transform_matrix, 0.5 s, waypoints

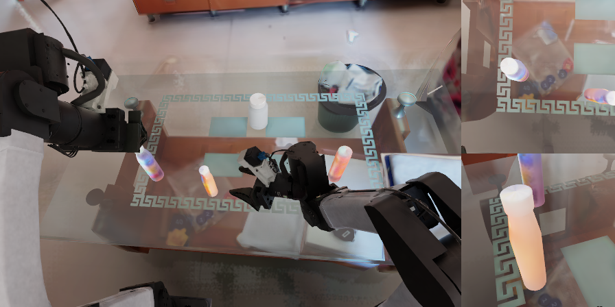R 295 68 93, 23 92 -32, 96 -28 -9, 67. L 276 271 309, 48 0 -88, 0 -100 0, 92. Camera -2 -1 700, 52 13 -84, 8 -99 -11
right matrix: 0.172 0.957 0.235 0.295 0.282 -0.276 0.919 0.068 0.944 -0.092 -0.318 0.093; gripper: 0.067
left matrix: 0.879 0.001 0.477 0.276 0.002 -1.000 -0.003 0.271 0.477 0.004 -0.879 0.309; gripper: 0.092

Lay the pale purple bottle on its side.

right matrix: 0.031 0.995 0.098 0.297 0.213 -0.102 0.972 0.083 0.977 -0.009 -0.215 0.099
